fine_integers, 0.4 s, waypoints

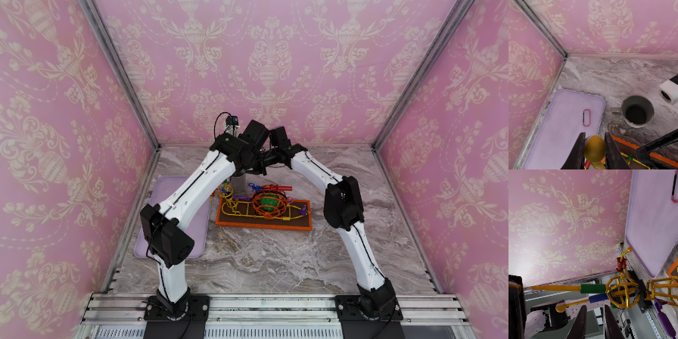R 412 111 224, -33 93 -13, -11 -18 -98, 17. L 408 161 316, 68 43 -59, 28 -90 -32, 19. Camera -120 58 882, 63 0 -78, 0 -100 0
41194,11098,22413,-17114,-1538,3765,1671,40795,16138,31622,-24727,-1781,-11111,1868

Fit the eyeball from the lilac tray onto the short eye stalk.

41216,11112,22426,-17125,-1529,3760,1560,40228,16512,31083,-24414,-2117,-10769,0
